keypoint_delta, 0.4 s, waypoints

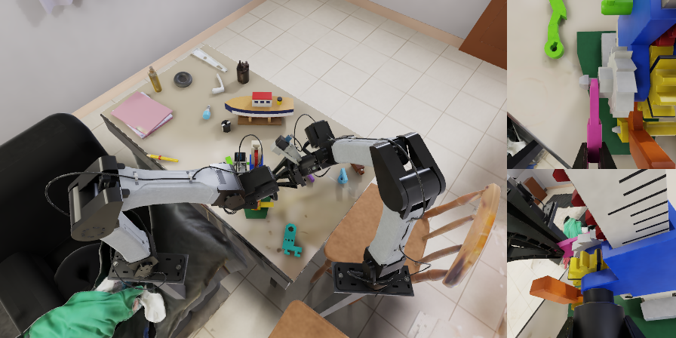R 54 766 439, -89 42 -19, 2 46 89, 36. L -42 761 386, 1 87 49, 100 1 -3, 9. Camera 857, 0 85 53, 100 1 0

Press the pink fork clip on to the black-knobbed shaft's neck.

R500500500501516532500483468 L502496510490496509508496507
